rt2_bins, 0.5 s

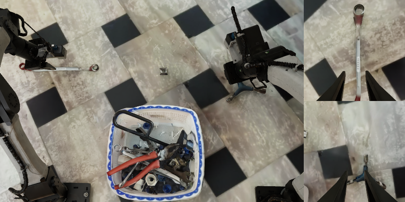R 387 -201 77, 34 15 -93, 34 -94 -2, 37. L 445 420 55, 12 -35 -93, -99 1 -13, 44. Camera -10 3 884, 35 7 -94, 2 -100 -6

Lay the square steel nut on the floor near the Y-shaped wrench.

0 134 187 132 131 119 112 140 128 128 127 128 128 128 133
